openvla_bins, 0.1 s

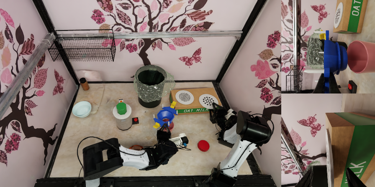R 465 89 967, -17 -69 70, 1 71 70, 54. L 133 175 802, 22 -66 72, 13 75 65, 8. Camera 905, -1 -65 -76

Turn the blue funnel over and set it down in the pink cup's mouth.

128 128 128 128 128 128 150 132 131 126 130 122 130 0
